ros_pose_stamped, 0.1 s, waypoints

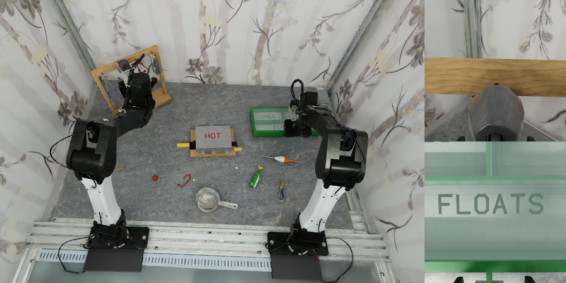R 432 -333 53, 34 2 -94, 6 -100 0, 43. L 540 338 233, 79 61 -10, 61 -79 2, 43. Camera -149 -6 903, 53 0 -85, 3 -100 1
right_pose: {position: {x: 0.4323, y: -0.3328, z: 0.0528}, orientation: {x: -0.984, y: -0.031, z: -0.173, w: 0.006}}
right_gripper: {position: 0.0427}
left_pose: {position: {x: 0.5399, y: 0.3381, z: 0.2327}, orientation: {x: -0.701, y: -0.246, z: -0.636, w: 0.210}}
left_gripper: {position: 0.0427}

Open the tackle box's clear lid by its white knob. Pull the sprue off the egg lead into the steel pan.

right_pose: {position: {x: 0.4316, y: -0.3292, z: 0.0503}, orientation: {x: -0.985, y: -0.031, z: -0.171, w: 0.007}}
right_gripper: {position: 0.0424}
left_pose: {position: {x: 0.5401, y: 0.3375, z: 0.2326}, orientation: {x: -0.705, y: -0.242, z: -0.632, w: 0.212}}
left_gripper: {position: 0.0422}
